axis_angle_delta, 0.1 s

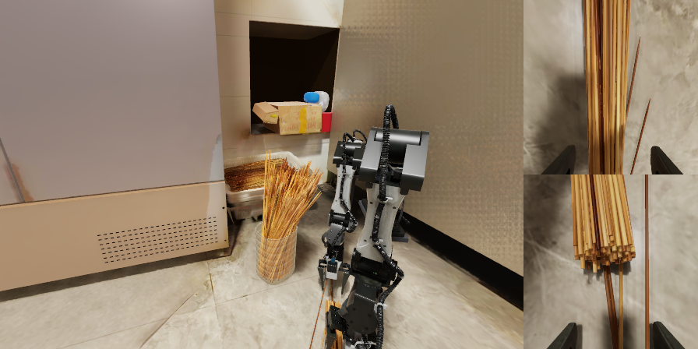R 114 250 26, 6 60 -79, 98 -20 -7, 59. L 131 509 93, 24 19 -95, 97 -10 22, 59. Camera 252 908 681, 15 -92 -35, -99 -16 0

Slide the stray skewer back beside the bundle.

right position: 0.7 1.7 2.8; rotation: 0.84 -0.43 0.33 6.6; gripper: 6.0
left position: 0.5 1.4 2.4; rotation: 0.96 -0.21 -0.21 2.7; gripper: 6.0
